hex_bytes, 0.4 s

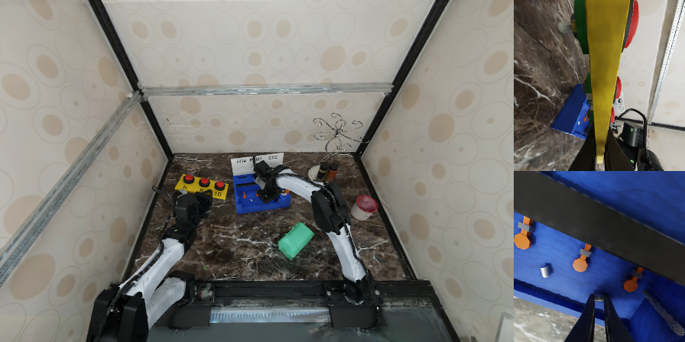R 39 833 531, -12 98 18, 84 0 55, 11. L -202 686 467, 17 34 93, 27 -92 28, 8. Camera 883, -1 76 65, 100 1 0

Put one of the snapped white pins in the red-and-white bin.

76286A53A7E47D8877FFF800800800800800800FFF
